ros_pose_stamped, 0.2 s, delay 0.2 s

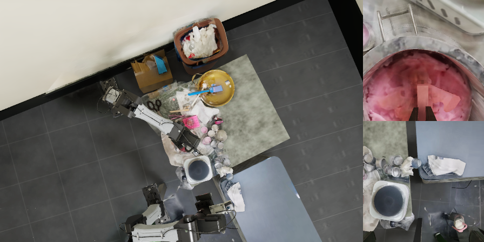R 277 -352 313, 48 0 -88, -1 -100 0, 92. L 271 -58 58, 8 -25 -97, -94 -35 1, 9. Camera 253 -49 1489, 3 7 -100, 92 -38 0
right_pose: {position: {x: 0.2767, y: -0.3517, z: 0.3131}, orientation: {x: 0.969, y: -0.003, z: 0.245, w: 0.001}}
right_gripper: {position: 0.0922}
left_pose: {position: {x: 0.2714, y: -0.0576, z: 0.0583}, orientation: {x: 0.814, y: -0.566, z: 0.105, w: 0.079}}
left_gripper: {position: 0.0085}

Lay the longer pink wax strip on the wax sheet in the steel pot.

right_pose: {position: {x: 0.2768, y: -0.3517, z: 0.3133}, orientation: {x: 0.969, y: -0.003, z: 0.246, w: 0.001}}
left_pose: {position: {x: 0.2715, y: -0.0576, z: 0.0585}, orientation: {x: 0.814, y: -0.565, z: 0.105, w: 0.078}}
left_gripper: {position: 0.0487}
